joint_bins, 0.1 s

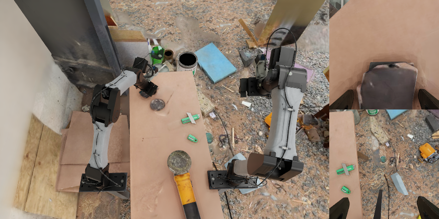R joints -14 78 99 -84 -6 -11, 277 -340 311, 46 0 -89, -1 -100 -1, 92. L joints -19 136 107 -40 8 19, 505 94 17, 29 -25 -92, -63 -77 1, 88. Camera -167 -8 967, 49 1 -87, -2 -100 -2

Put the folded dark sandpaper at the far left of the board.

128 128 128 128 128 128 255 128 128 128 128 128 128 232
